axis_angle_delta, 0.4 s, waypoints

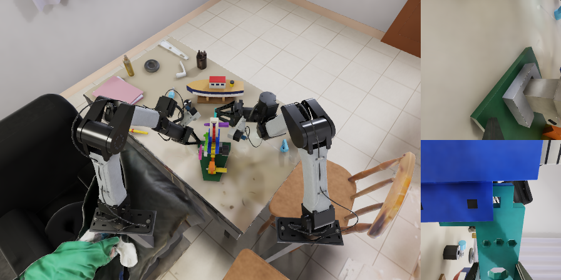R 388 5 119, 1 100 -1, -2 1 100, 32. L 316 82 24, 1 -77 -64, -50 -56 66, 0. Camera -189 0 857, 53 3 -85, 5 -100 -1

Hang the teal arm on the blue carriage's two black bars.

right position: -0.6 0.0 -0.1; rotation: -0.47 -0.65 0.60 0.6; gripper: 0.0
left position: -0.5 0.3 -1.1; rotation: 0.80 0.56 0.20 2.5
